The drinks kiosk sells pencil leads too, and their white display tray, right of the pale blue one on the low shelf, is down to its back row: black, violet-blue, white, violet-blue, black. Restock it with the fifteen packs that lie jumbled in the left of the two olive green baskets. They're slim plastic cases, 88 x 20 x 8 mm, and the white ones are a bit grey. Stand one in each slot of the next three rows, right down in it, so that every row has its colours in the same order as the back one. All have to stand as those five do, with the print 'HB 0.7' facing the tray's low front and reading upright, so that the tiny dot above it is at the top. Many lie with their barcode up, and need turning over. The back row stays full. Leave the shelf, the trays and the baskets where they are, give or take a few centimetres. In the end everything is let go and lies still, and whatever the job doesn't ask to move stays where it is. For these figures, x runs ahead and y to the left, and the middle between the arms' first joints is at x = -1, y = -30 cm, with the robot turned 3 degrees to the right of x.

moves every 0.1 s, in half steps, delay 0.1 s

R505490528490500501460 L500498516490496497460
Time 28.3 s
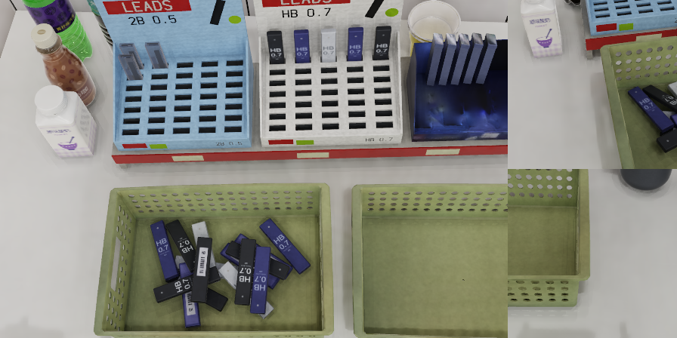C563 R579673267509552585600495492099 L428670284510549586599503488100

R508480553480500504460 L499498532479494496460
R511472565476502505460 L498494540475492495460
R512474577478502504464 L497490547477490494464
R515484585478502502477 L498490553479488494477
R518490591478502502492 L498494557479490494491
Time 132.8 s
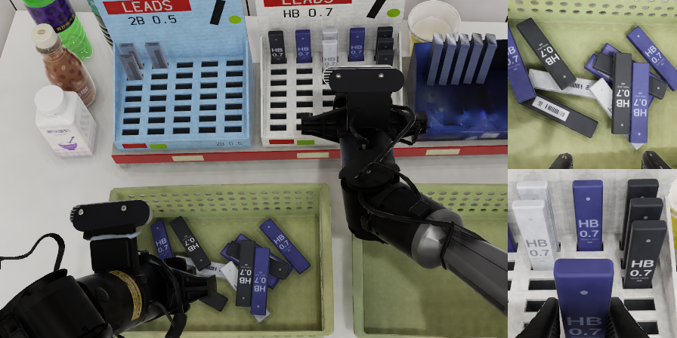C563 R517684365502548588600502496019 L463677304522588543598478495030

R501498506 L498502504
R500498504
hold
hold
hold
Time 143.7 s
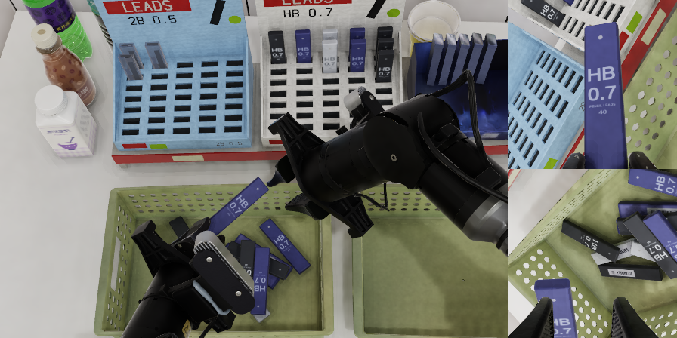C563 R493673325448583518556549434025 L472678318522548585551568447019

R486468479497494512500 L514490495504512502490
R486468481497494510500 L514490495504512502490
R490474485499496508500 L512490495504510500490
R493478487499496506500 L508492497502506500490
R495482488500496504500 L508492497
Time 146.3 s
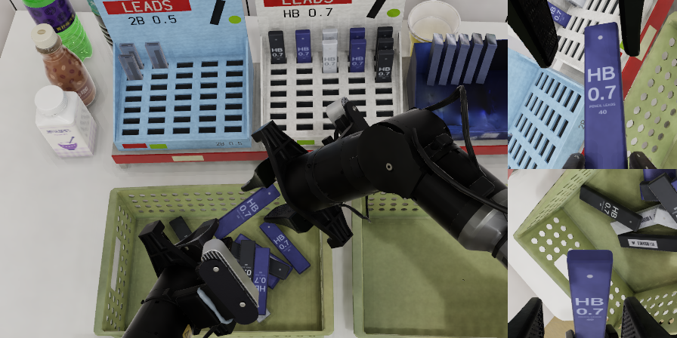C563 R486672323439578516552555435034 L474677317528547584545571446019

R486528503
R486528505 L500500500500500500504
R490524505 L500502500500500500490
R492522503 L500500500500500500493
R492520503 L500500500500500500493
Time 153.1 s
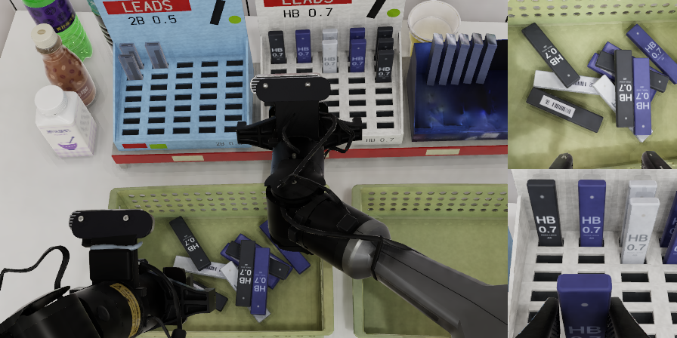C563 R498682363503548588600499497019 L463674301520587545598483491030

R509494525 L499498494495494494500
R508492521 L500498496496494496500
R508492515
R507490511
R507488509 L498502496
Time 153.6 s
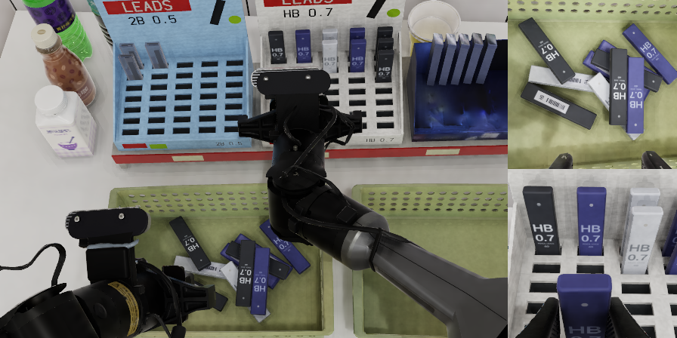C563 R498683366503547588600499497019 L463673301521587544598480494030

R507488509 L498504496
R507490509 L498502498
R507492507
R505494506
R502496502
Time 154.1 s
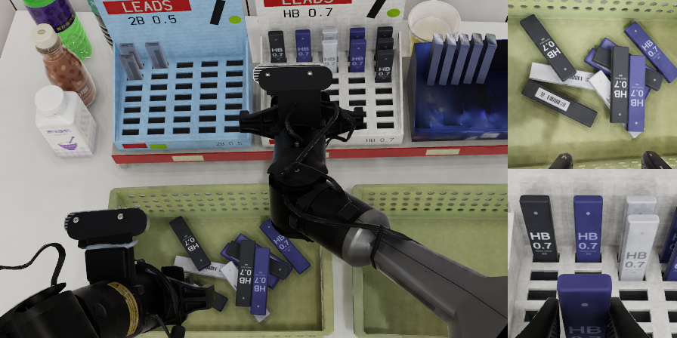C563 R499682367503546588600499497019 L463674300520588544598480495030

hold
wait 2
R501496526 L500500500510542521500
R504494554 L500500500521582542500
R505496566 L500500500528614557500
R507502564 L502500500531624563500
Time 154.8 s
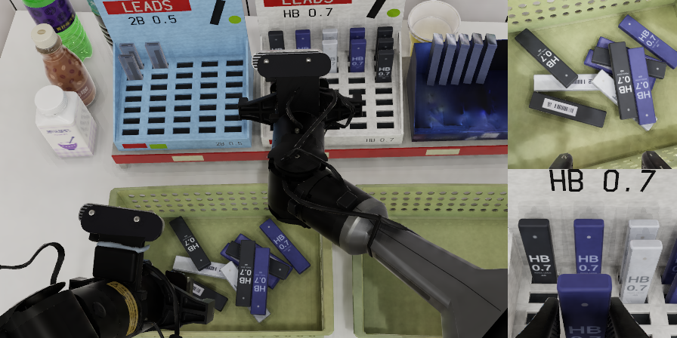C563 R499680372504545589600499496019 L463674300520588543595494469030

R501506552 L502500500531626563500
R498506542 L502500500531626563500
R497506530 L502500500531628563500
R496506523 L504500500533628563500
R497506514 L501520506513596551500
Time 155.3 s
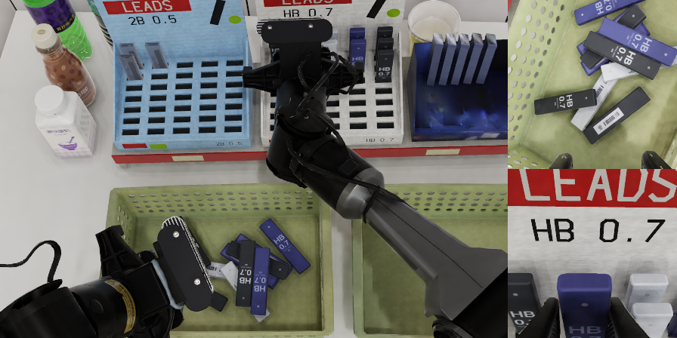C563 R500681383504545589600498496019 L463674300520588543529536411030

R499506508 L499538512494562539500
R500508504 L498554516477538529500
R500508502 L500562518470532523500
R500508500 L498564520465530516500
R498508500 L496564523465530512500
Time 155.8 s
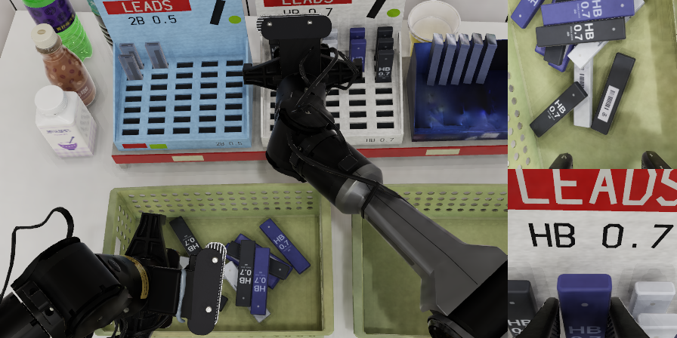C563 R500682384504546589600498497019 L461683303512596527483529406030

R498510500 L495562527464532502500
R498512500 L493564527463532496500
R498514500 L491558529469530489500
R498514500 L493550527474524485500
R498512500 L495540525480520484500
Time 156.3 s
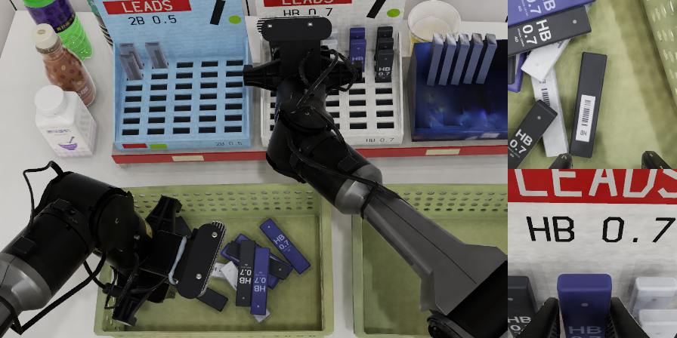C563 R500683384504546589600498496019 L458695308514599500465505407030

R498510500 L500526518487514487500
R498508500 L500522516491510489500
R498508500 L497518514493508489500
R498508500 L497518512493508489500
R498510500 L497516512495508490500
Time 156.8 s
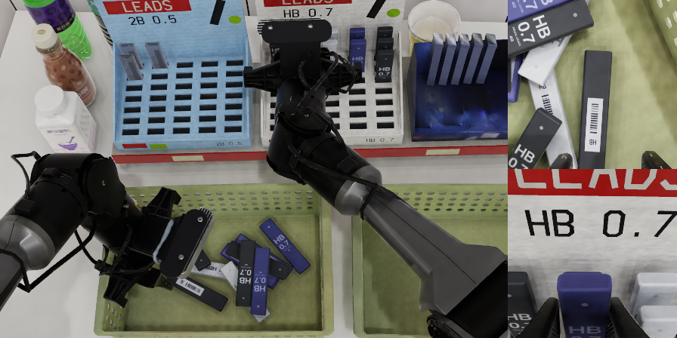C563 R500684384504546589600498496019 L457701312522597490458501409030

R500508500 L497514510495506490500
R500506500 L497514510495506490500
R500504500 L499514510495506490500
L501512506495504492500
L502508502496502496500
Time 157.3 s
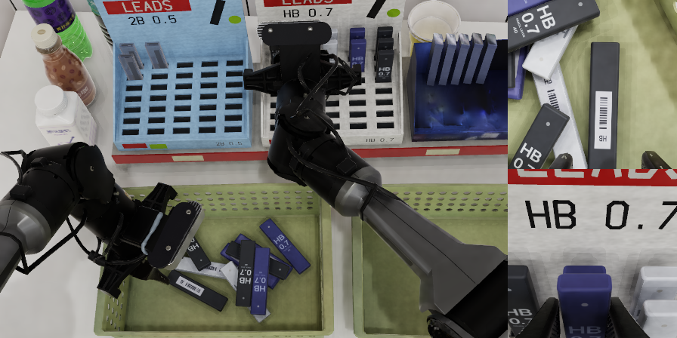C563 R500685384504546589600499497019 L455703315528595487455501411030

L502504500
L504504500
L504504498
L502504496
L502502498
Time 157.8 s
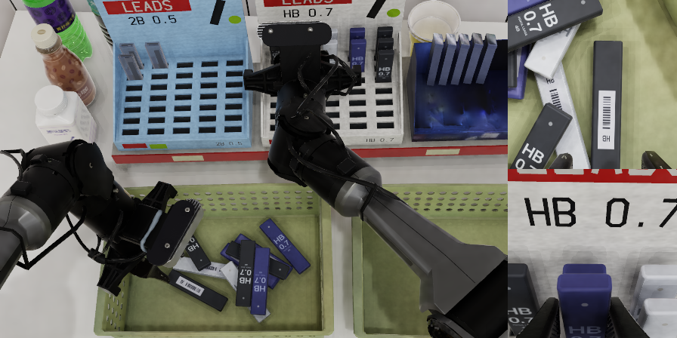C563 R500685384504546589600499497019 L455704315528595486455501411030

hold
hold
hold
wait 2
R500504500 L521518490494504499500
R500508500 L538532480488506499500
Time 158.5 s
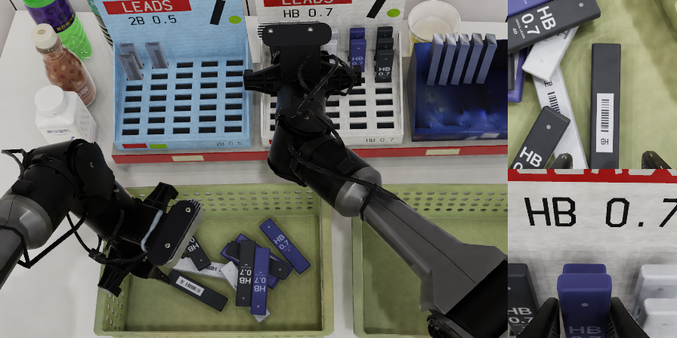C563 R500685384504546589600499497019 L456704315529595485455500411030

R500508500 L544538477486506499500
R500510500 L538540482488504501500
R500510500 L527540487492500503500
R500510500 L519538490
R500508500 L509526493
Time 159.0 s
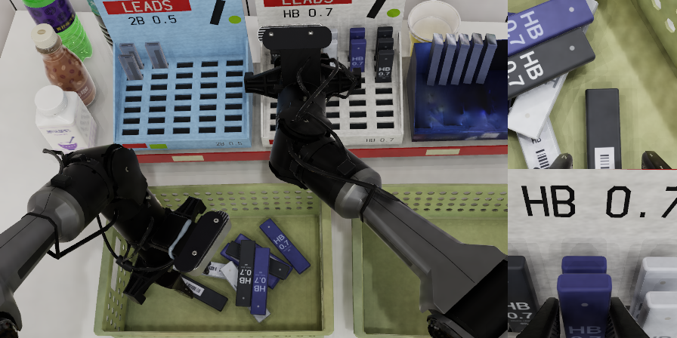C563 R500687384503546589600499497019 L463711311528593475450492414030

R500510500 L506524495
R500510500 L502522496500498500500
R500512500 L502526496
R500510500 L502520496
R500510502 L500520498
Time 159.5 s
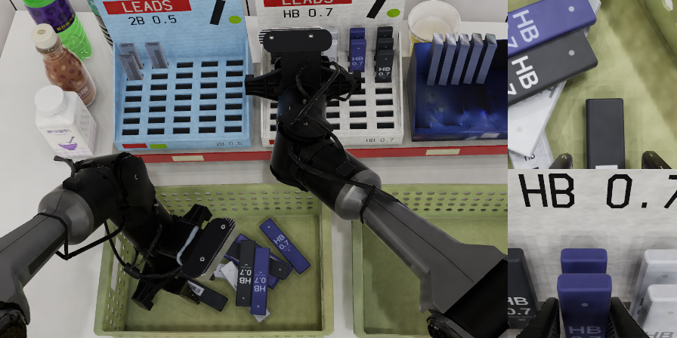C563 R500688384503546589600499497019 L463714311528593475451491413030

R500510502 L500520498
R500510500 L500520498
R500508500 L500518498
R500506500 L500514498
L500510496
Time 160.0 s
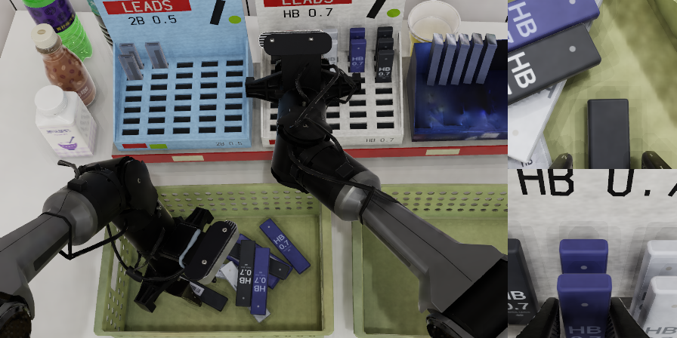C563 R500690384503546589600499497019 L464717311528593475451491413030

L498508496
L498506496
L500506498
L500504498
hold
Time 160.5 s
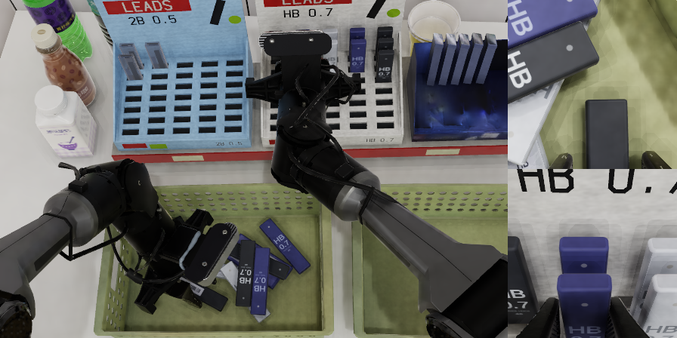C563 R500690384503546589600499497019 L464718311528593475451491413030

hold
hold
hold
hold
R500500500498500500514 L500500500500500500482
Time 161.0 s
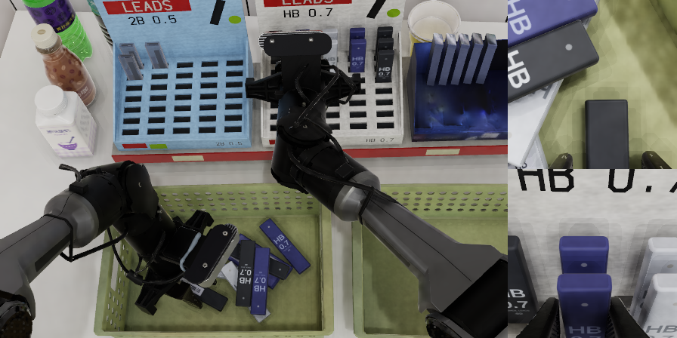C563 R500690384503546589600499497019 L464718310528593475451491413030

R500500500498500500506 L500500500500500500482
L500500500500500502491
L500500500500500500493
L500500500500500500493
L498500500500500500493
